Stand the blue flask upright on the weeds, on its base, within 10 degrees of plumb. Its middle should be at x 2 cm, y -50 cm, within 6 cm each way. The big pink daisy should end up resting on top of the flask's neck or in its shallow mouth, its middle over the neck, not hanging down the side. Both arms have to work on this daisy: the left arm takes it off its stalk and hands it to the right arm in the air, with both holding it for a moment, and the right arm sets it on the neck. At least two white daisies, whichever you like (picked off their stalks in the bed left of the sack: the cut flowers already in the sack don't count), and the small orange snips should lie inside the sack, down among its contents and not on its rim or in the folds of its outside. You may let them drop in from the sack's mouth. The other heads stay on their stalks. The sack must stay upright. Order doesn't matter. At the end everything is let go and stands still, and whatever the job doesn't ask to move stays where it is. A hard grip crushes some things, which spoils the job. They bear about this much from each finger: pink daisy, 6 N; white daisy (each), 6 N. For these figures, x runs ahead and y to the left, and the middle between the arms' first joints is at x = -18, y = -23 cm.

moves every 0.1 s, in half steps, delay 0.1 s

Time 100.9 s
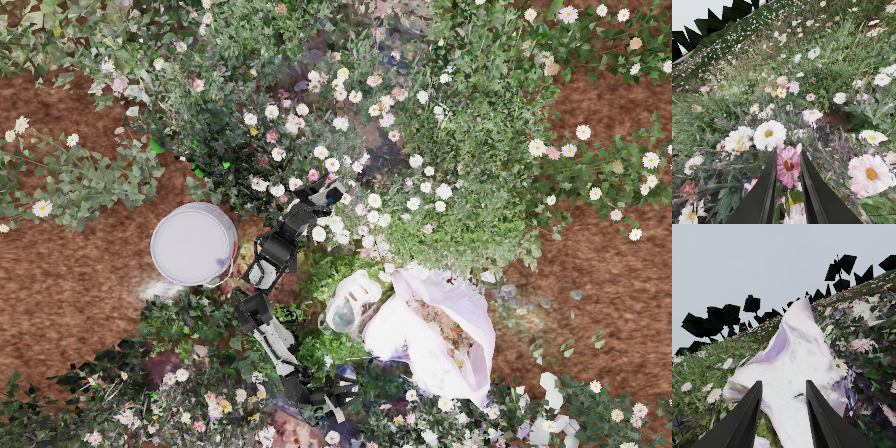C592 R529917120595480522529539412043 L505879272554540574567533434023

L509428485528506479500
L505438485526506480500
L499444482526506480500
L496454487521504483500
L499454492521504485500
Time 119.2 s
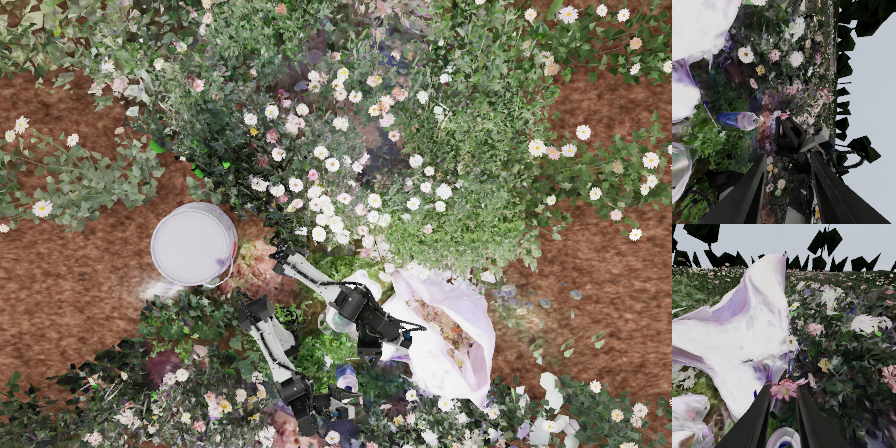C592 R530927109598521503504498400024 L535904143512546412484413453045

R427566510524536583500 L508504499
R422576505530548595500 L504504499
R427582497527556602500
R432582492523558603500
R434576493523560599500
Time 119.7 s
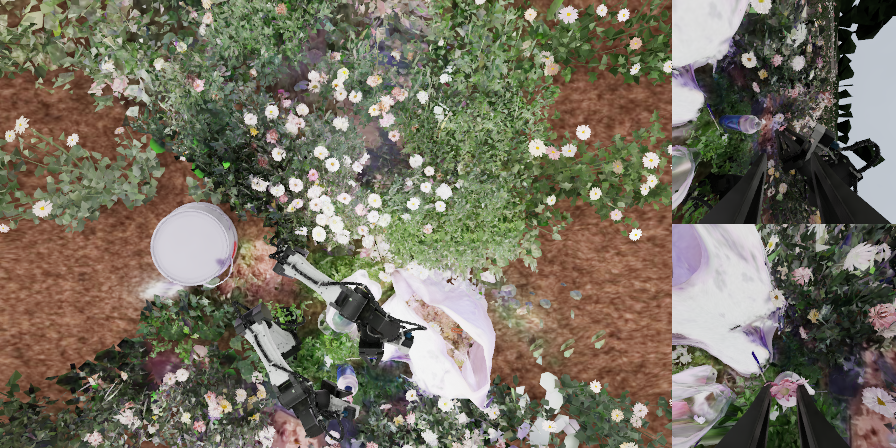C592 R522934110572568487479503402024 L537904143514546412484414452045

R433568490522560595500
R456548496519542568500
R478530500513522543500
R481512503506512521500
R485500505504508511500
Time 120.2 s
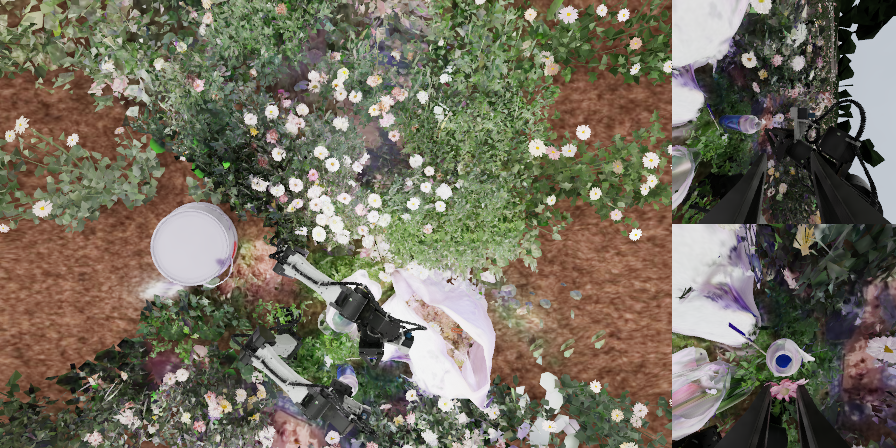C592 R520944108539591485461502408024 L537904143514546412484414452045

R487500506503506509500
R487500506503504509500
R489500506503502509500
R489500506503502507500
R491502507
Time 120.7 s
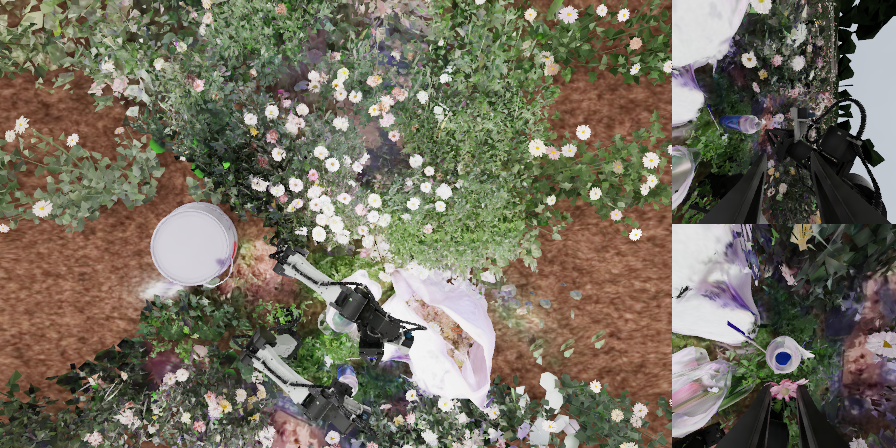C592 R519943108537592485459502409024 L537904143514546412484414452045

R493502505
R495502503
hold
hold
hold
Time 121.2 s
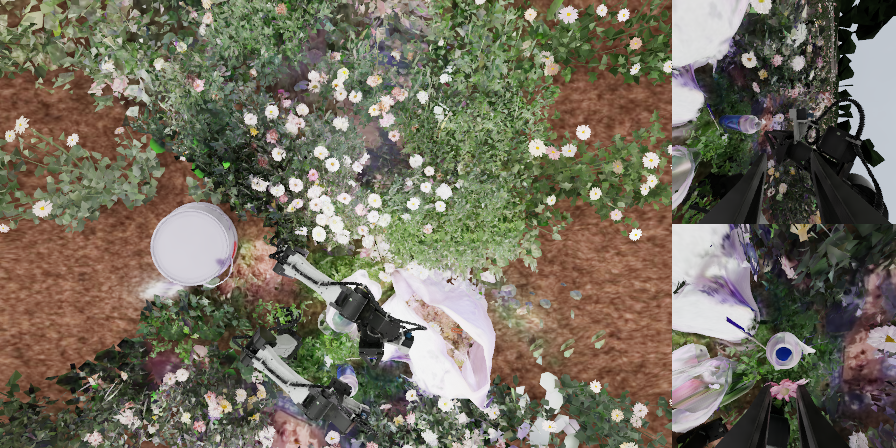C592 R518944109535593486458502409024 L537904143514546412484414452045

hold
R507504495498500498500
R514510492
R518520491
R522532490
R525538486497500495500
R529536483495502493500
R527532484495502493500
R522528488495500495500
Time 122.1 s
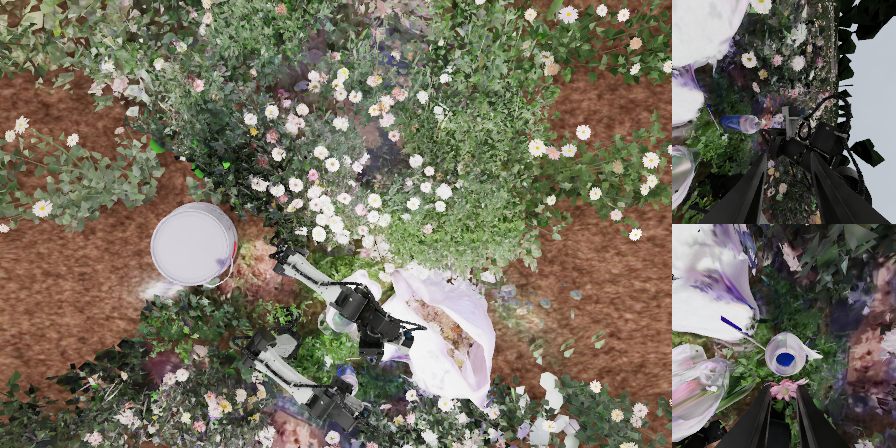C592 R520950109533594488459502409024 L537904143514546412484414452045

R516518489495500495500
R514510490495500495500
R512504490495500493500
R512504492495500493500
R512504492497500493500
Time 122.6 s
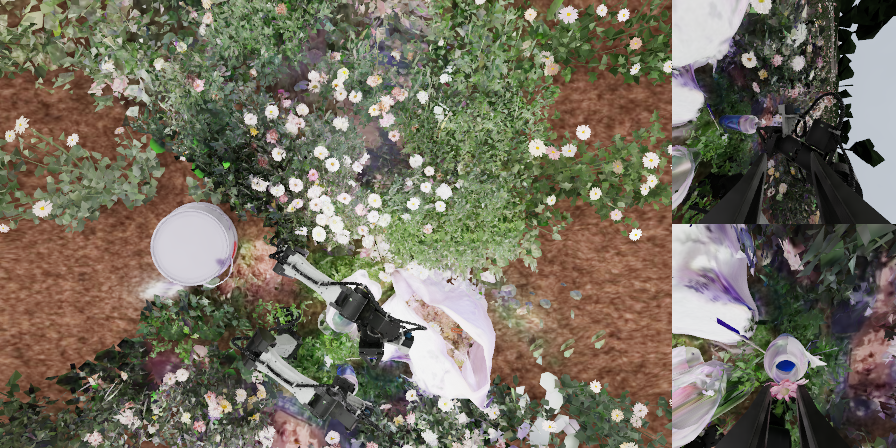C592 R520952109532594487459502409024 L537904143514546412484414452045

R510504492497500495500
R509502493497500495500
R507500495
R503500496
hold
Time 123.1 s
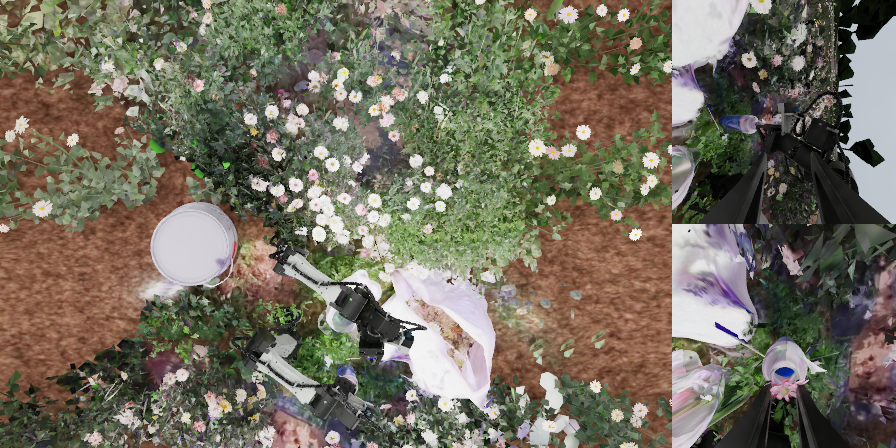C592 R522953108534593486459502409024 L537904143514546412484414452045

hold
hold
hold
hold
hold
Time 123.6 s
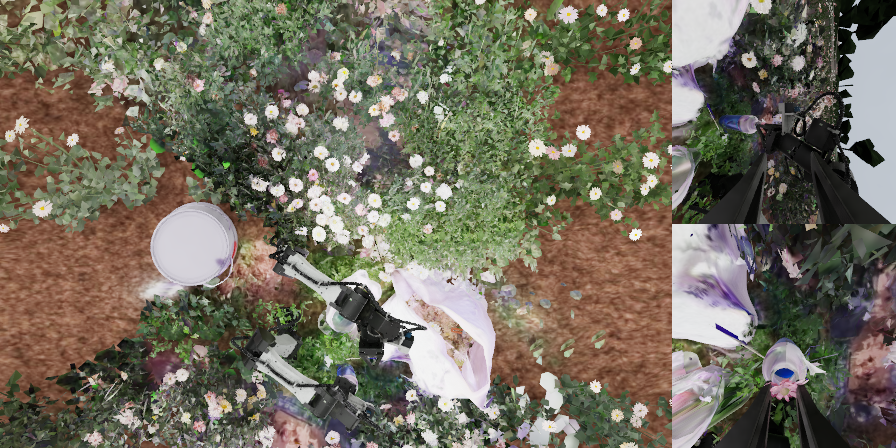C592 R522952108535593486459501409024 L537904143514546412484414452045

hold
R500500502500500500516
R500500502500500500516
R500500502500500500510
hold
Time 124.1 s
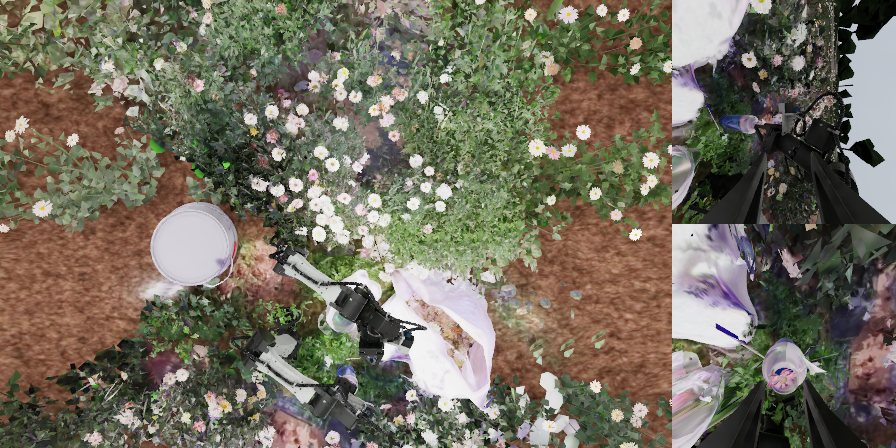C592 R522952108535593486459501409039 L537904143514546412484414452045

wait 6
R495494503502500502500
R491486507
R486470508
R484456509
R480440513500500498500
R473440518499498494500
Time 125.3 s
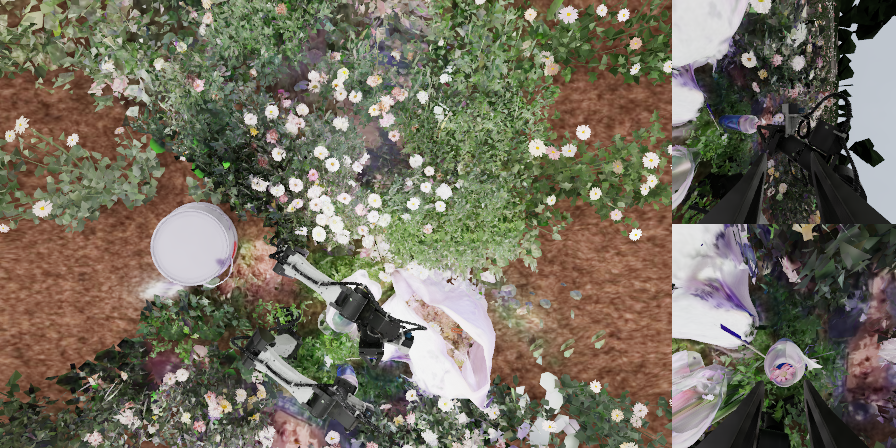C592 R522948108536592484459501409040 L537904143514546412484414452045

R461438528498498487500
R449432536495496481500
R454436531493496481500
R465448524495496483500
R483472517499494492500
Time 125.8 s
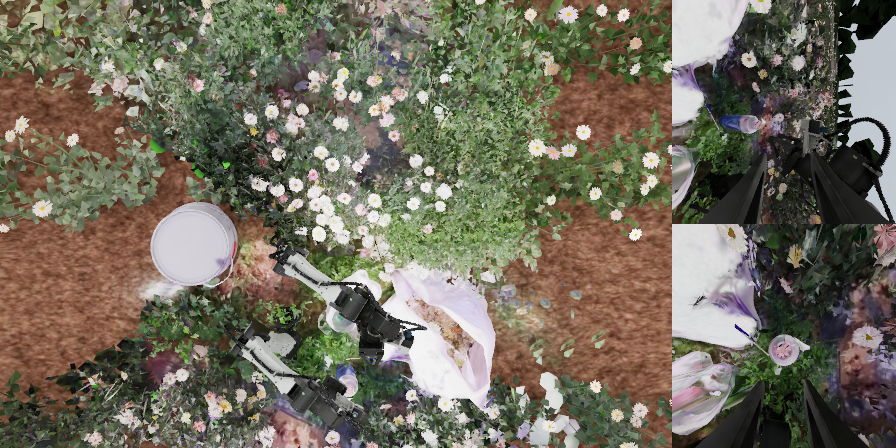C592 R515936111547586477457500410040 L537904143514546412484414452045

R492488511502494498500
R498494510504494501500
R499494508504494501500
R499492508504494501500
R499492508502494500500
R499494506502494500500
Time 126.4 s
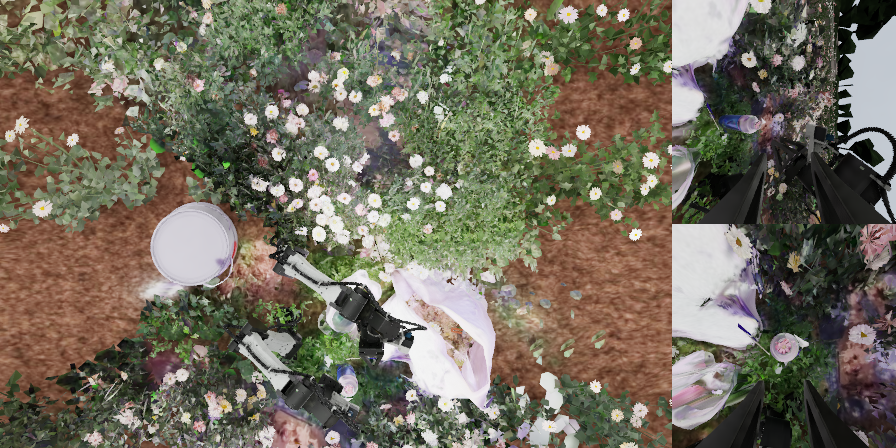C592 R513934112549584477457500410040 L537904143514546412484414452045

hold
hold
hold
hold
hold
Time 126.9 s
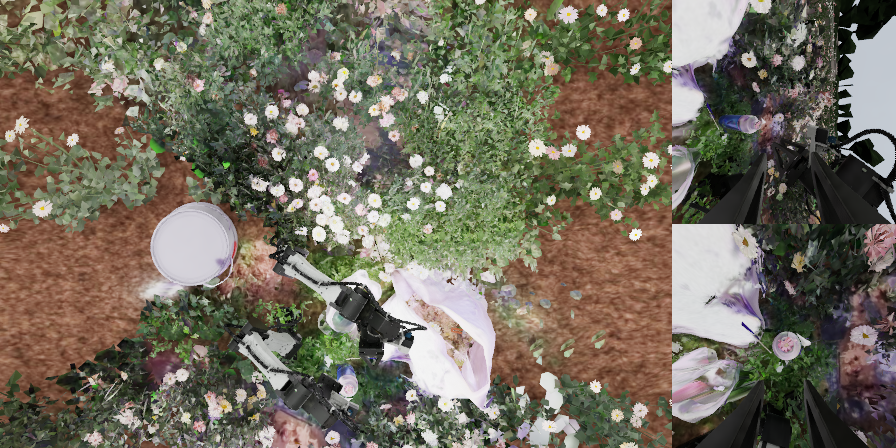C592 R513933113549584479459501409040 L537904143514546412484414452045

hold
hold
hold
hold
L504512515509502493491
L507524530521504485491
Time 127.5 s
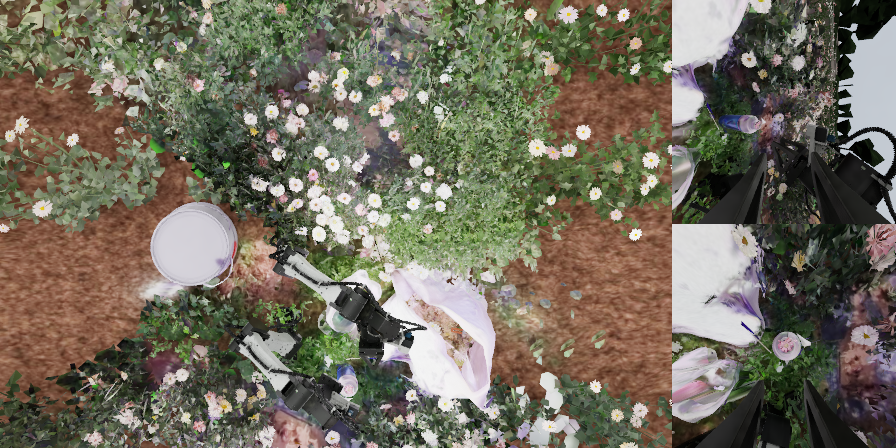C592 R513933113549585479459501409040 L537905143514546412484414452043

L526538563540506466495
L541542590556510447500
L567542619572508427500
L580544636583508417500
L586548637587508418500
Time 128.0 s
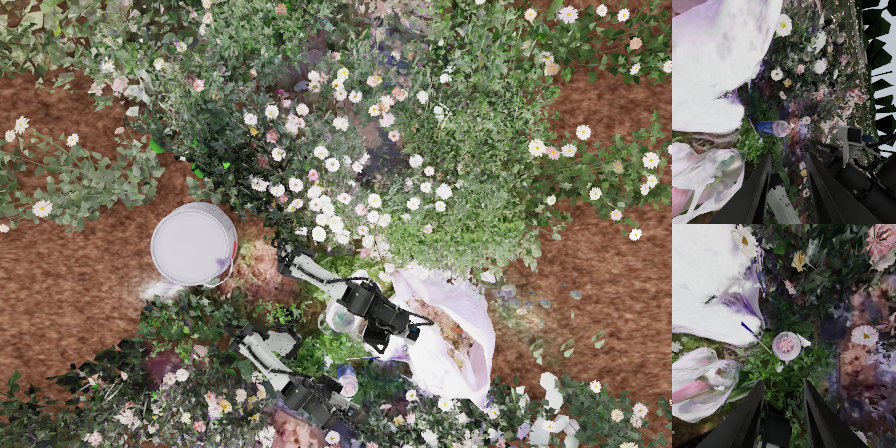C592 R513933113549585479459501409040 L545909155524561424463433435037

L590548634589508422500
L578552609577508442500
L566556587567506463500
L556554563559506478500
L556558550555504489500
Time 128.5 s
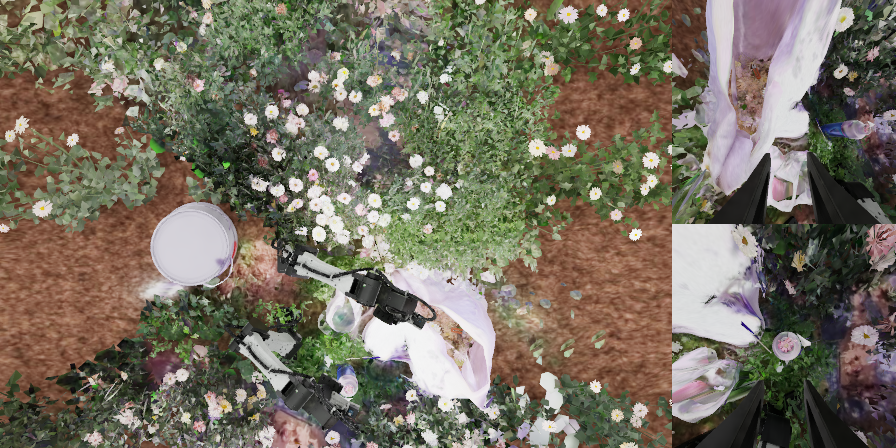C592 R513933113549585479459501409040 L558919174543576452444481419037

L553550536543502495500
L543534524531500497500
L521510520521498496500
L507494519514498492500
L501490520511498494500
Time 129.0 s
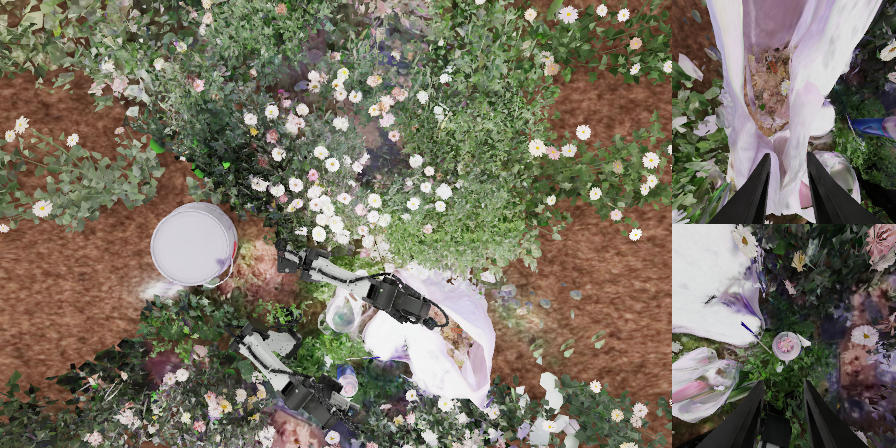C592 R513933113549585479459501409040 L567928176542583464441495419037

L499492520509498493500
L499492518509498495500
L497492516509498495500
L498490514507498495500
L498492510505498497500
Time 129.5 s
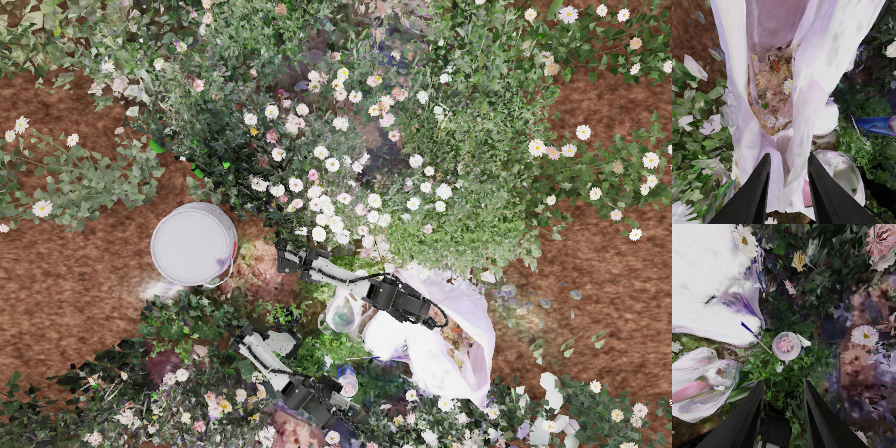C592 R513933113549585479459501409040 L567928177543584466441498419037

L499492508
L497492504
L498494500
L498496500
L498496500
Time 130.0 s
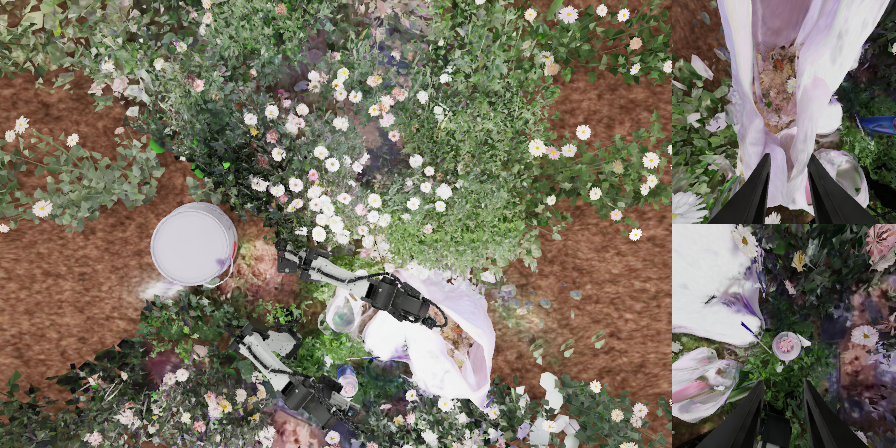C592 R513933113549585479459501409040 L567928179544584468442500419037

hold
hold
L502502488498498498514
L508506479497496493514
L510518467497496493507
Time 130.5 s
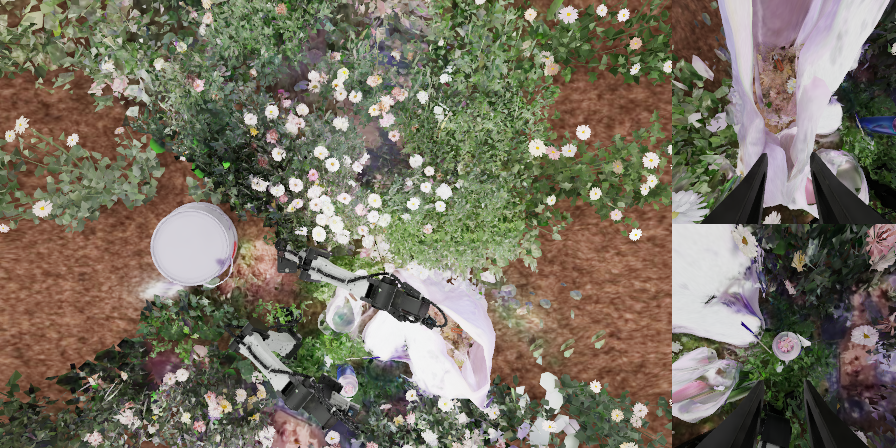C592 R513933113549585479459501409040 L567928179544584469442500419046

L514524454495498491500
L520520455494498489500
L525518464494498489500
L531514473494496489500
L533514475494496489500
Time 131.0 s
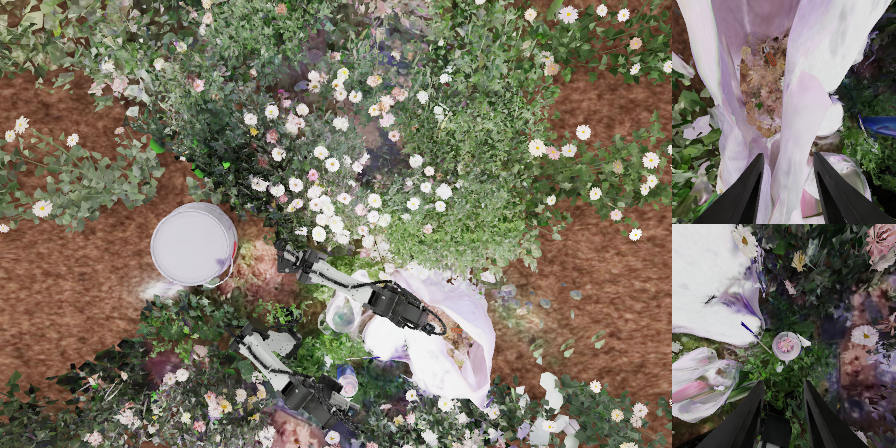C592 R513933113549585479459501409040 L567936173542586470441500419050

L526514478493496491500
L518520481497498495500
L513510486497498495500
L510502488495498493500
L510500488495498495500
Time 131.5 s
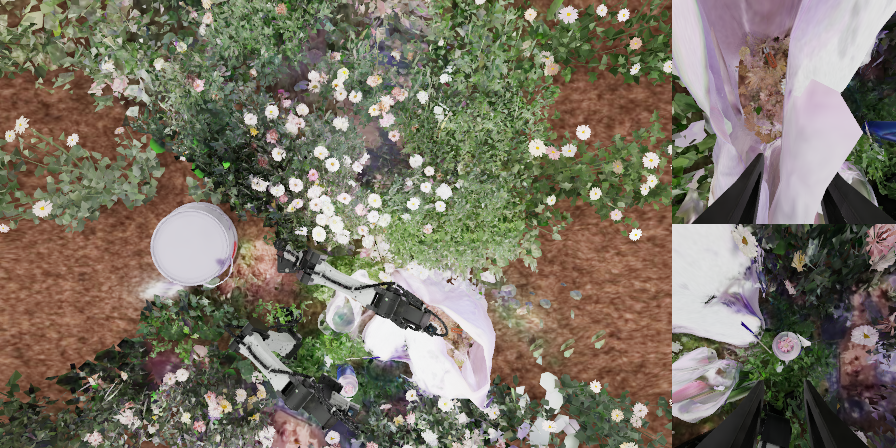C592 R513933113549585479459501409040 L570940171542585470441500419050

L508498489495498495500
L508492489495498493500
L508492489495498493500
L506494491497498495500
L503494494
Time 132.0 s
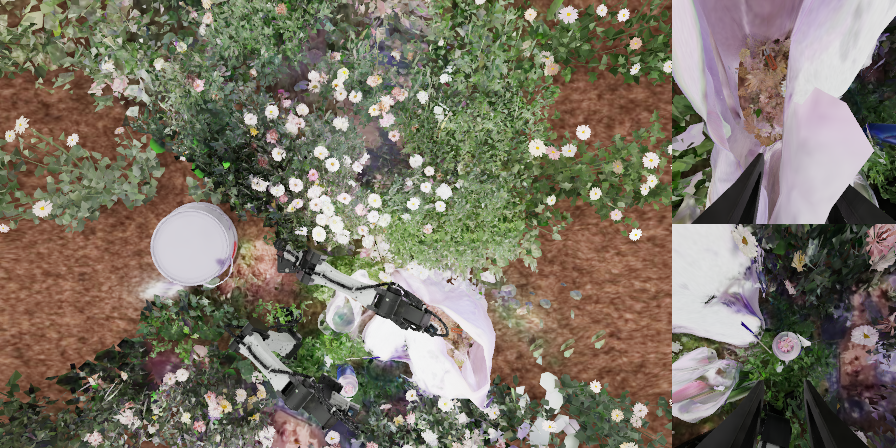C592 R513933113549585479459501409040 L571941171543585469442500419050

L502494498
L500494498
hold
hold
hold
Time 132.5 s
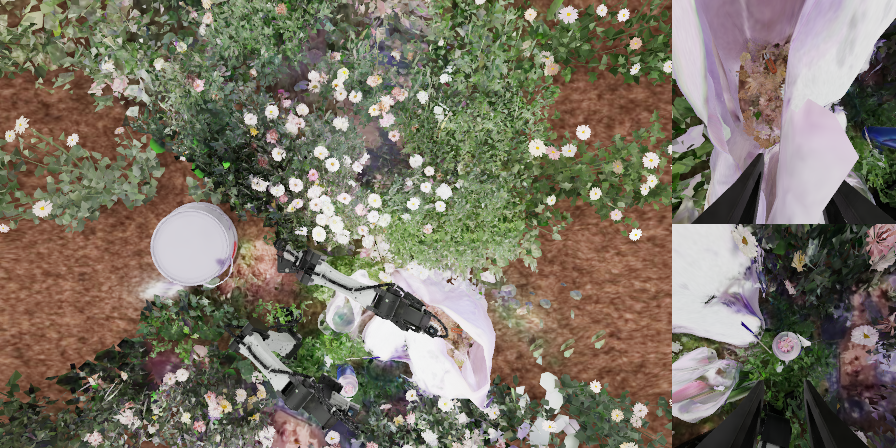C592 R513933113549585479459501409040 L571940170544584469442500418050

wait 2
L500500502500500500495
L500500502500500500495
L500500502500500500494
L500500502500500500494
L500500502500500500494
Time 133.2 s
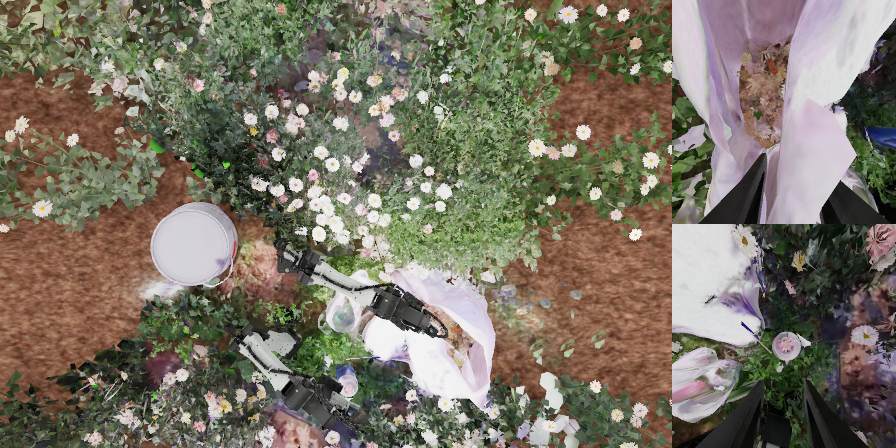C592 R513933113549585479459501409040 L571940170545584469443501418043

L498502500500502502494
L496502497498502502494
L498502500500502502494
L500504502500500502494
L501504504502498500494
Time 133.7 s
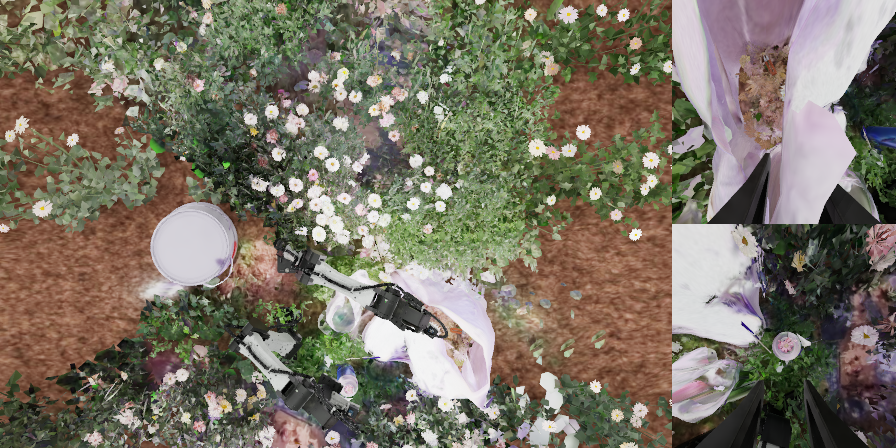C592 R513933113549585479459501409040 L571939169545583467441500419036

L501504504502498500494
L503506507504496501494
L503506509504496501495
L505506509504496501495
L505506509504496501507
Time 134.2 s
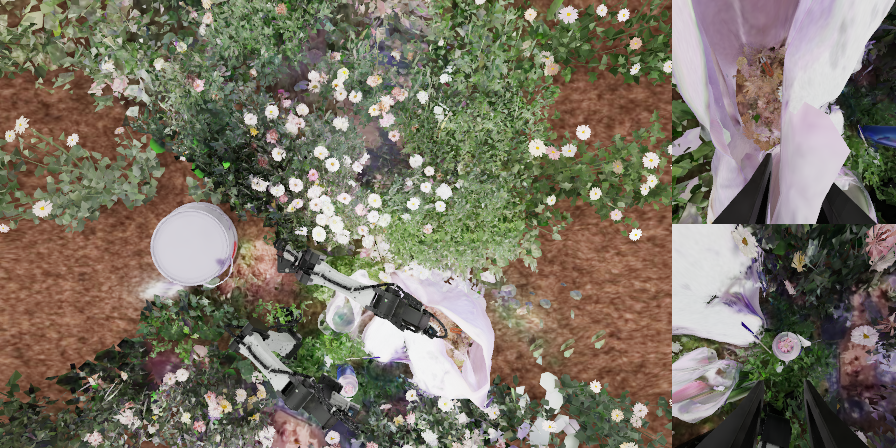C592 R513933113549585479459501409040 L570939169544583466440498420033

L505506509
L503506507
L503506507
L503506507
L503506507
L503506507
L503506507
L503506507
L503506505
L501506504
L503506505
L503504507
L503506505
L501504504
L501504504
L503504505
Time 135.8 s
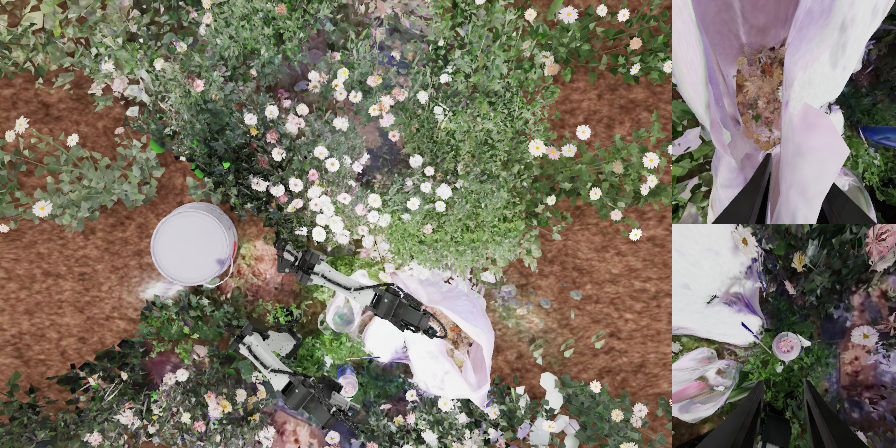C592 R513933113549585479459501409040 L570939169544583466441499419033

L501504504
L501504504
L498500510
L493498517
L488496522502508498500
L483496529502516498500
L481498537502518500500
L480502543502518502500
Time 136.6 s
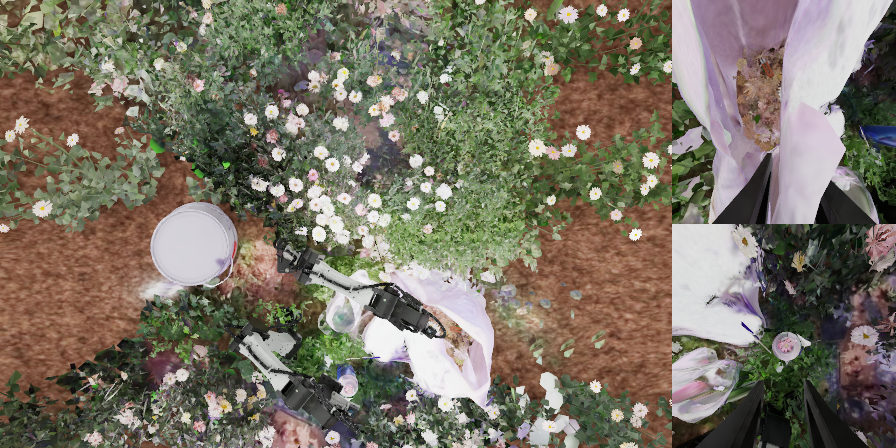C592 R513933113549585479459501409040 L570939170545583466440500420033

L482502535500514502500
L481502525499512504500
L481500513497512504500
L483502507497512506500
L483502505497512506500
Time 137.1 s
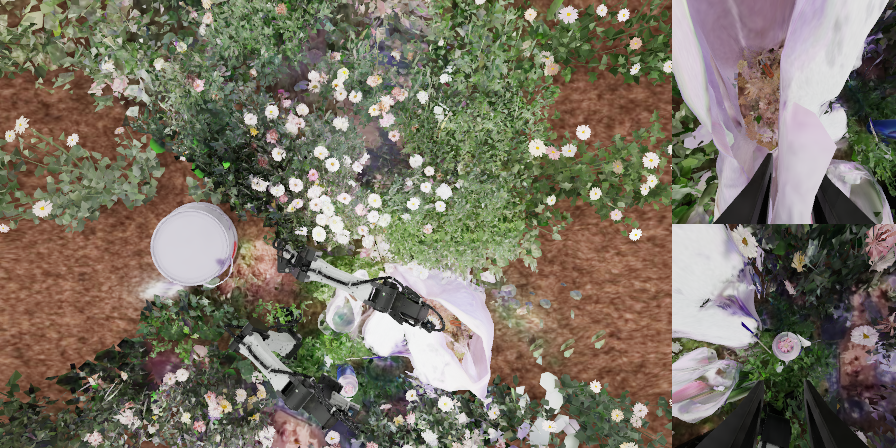C592 R513933113549585479459501409040 L570939174545583467439502421032

L483502505497512506500
L483500503495512505500
L484500501495510505500
L484500499495508505500
L485500495495508505507
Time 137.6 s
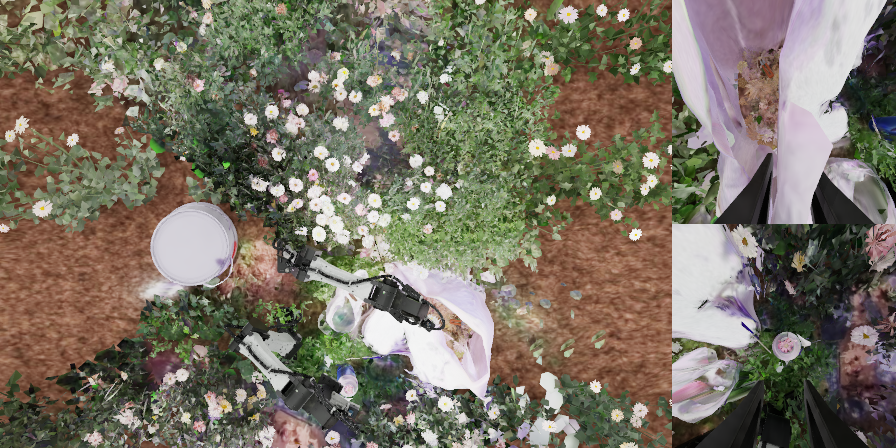C592 R513933113549585479459501409040 L570939176545583467437503422032

L485500493495506505500
L485500493493506505500
L485500493495504505500
L487500494495504505500
L489500492495504505500
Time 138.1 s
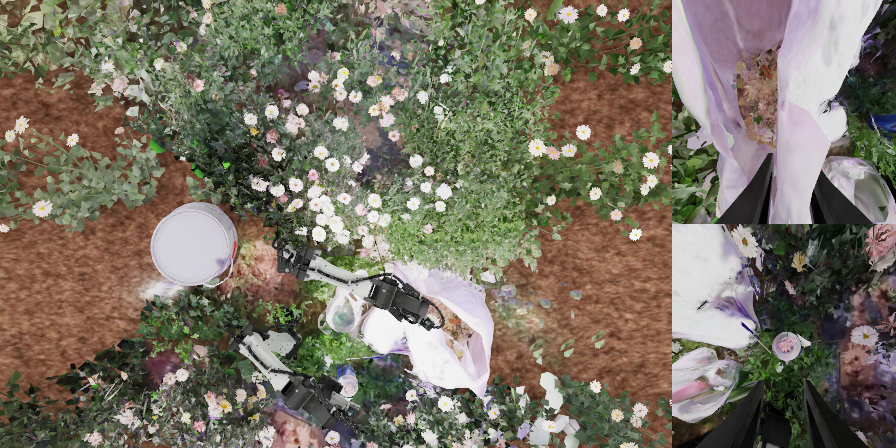C592 R513933113549585479459501409040 L570939176545583466436503423030

L489500492495504505500
L489500492497502506500
L491500492497502504507
L491500492
L491500492
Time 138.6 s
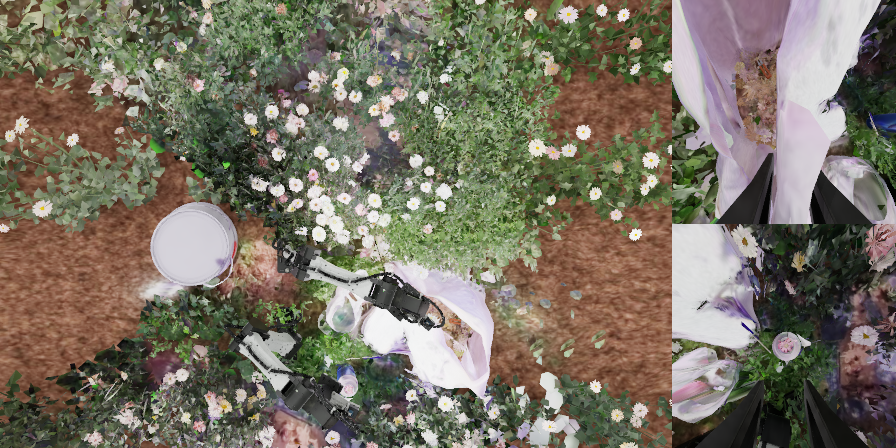C592 R513933113549585479459501409040 L569939176544583465436502424030

L491500492
L493500493
L493500495
L495500495
L496500497
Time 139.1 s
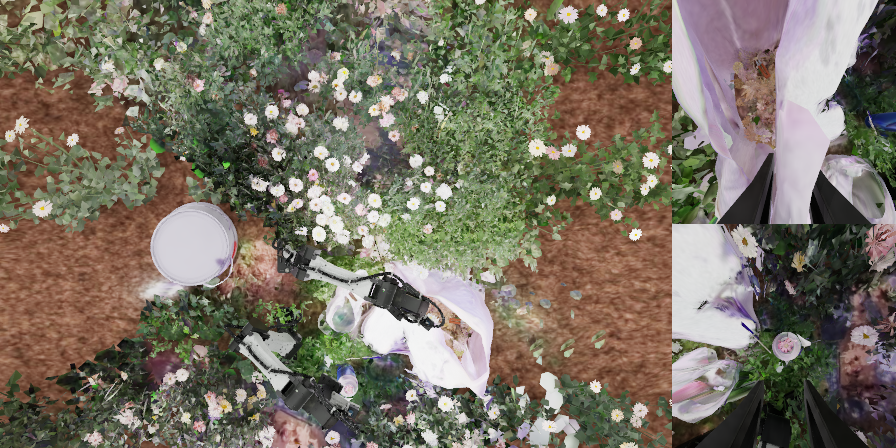C592 R513933113549585479459501409040 L569939176543583465435501424029

hold
L495500495500508502500
L489498492500516502500
L493498493500518502500
L503498492500518500507
L513496486497514495500
L500500500500500500500
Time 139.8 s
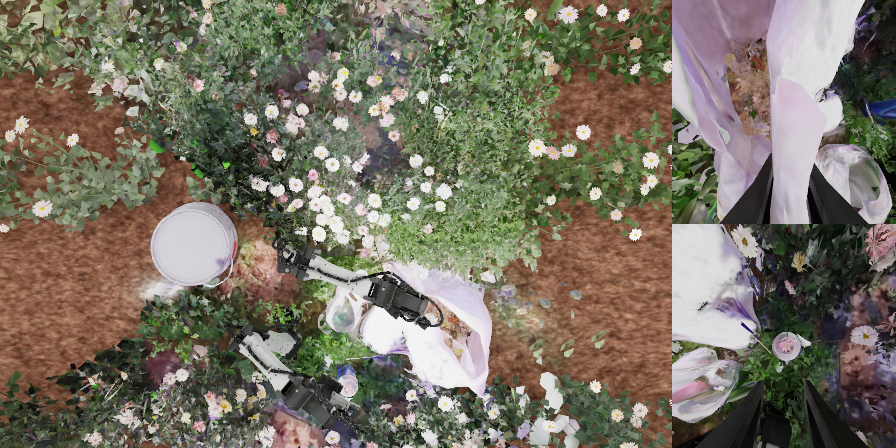C592 R513933113549585479459501409040 L565940178537586465432500427027

L500500500500500500507
hold
hold
L502500500500500500518
L502500500500500500518
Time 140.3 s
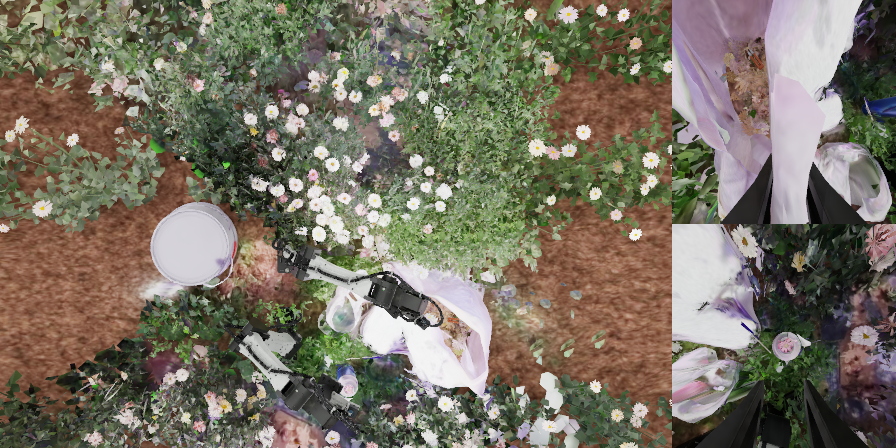C592 R513933113549585479459501409040 L564941178536587466432500427029

L509494495499500496511
L526486490494500487500
L528486491495500485500
L528486491494500487500
L526486488494500487500
L524486490496500487500
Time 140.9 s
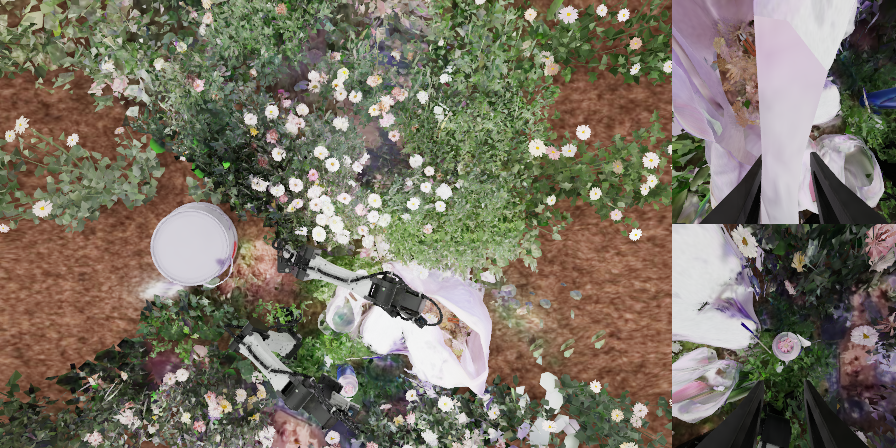C592 R513933113549585479459501409040 L562942179532589467432498427043

L522488492496500489500
L515492495497500491500
L504484499499502496500
L494478499
L490456500496502499500
